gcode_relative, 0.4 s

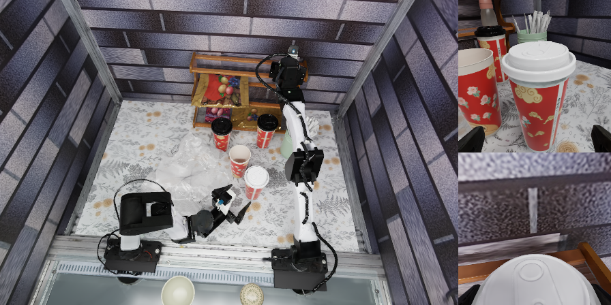R 692 -246 323, 95 -20 -23, -21 -98 0, 90. L 190 -69 134, 75 -67 -4, -67 -75 -1, 94. Camera -161 -34 1002, 53 1 -85, 6 -100 2

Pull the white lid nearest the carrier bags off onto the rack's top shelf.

T1 G91 G1 X-0.2 Y0.3 Z0.2 A0.0 B0.0 C0.0 S87.4
T2 G91 G1 X-0.1 Y-0.2 Z-0.4 A0.0 B0.0 C0.0 S94.4
